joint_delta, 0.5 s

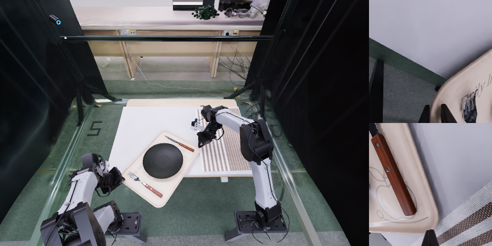R joints 24 130 103 -65 -25 -13, 364 -71 36, -20 38 -90, 54 -73 -43, 0. L joints 25 59 25 -46 24 -15, 175 317 31, 32 -30 -90, 55 -72 43, 14. Camera -129 33 825, 64 -2 -77, -1 -100 1

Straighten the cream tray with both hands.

R495491528463500493532 L504505488521503499486
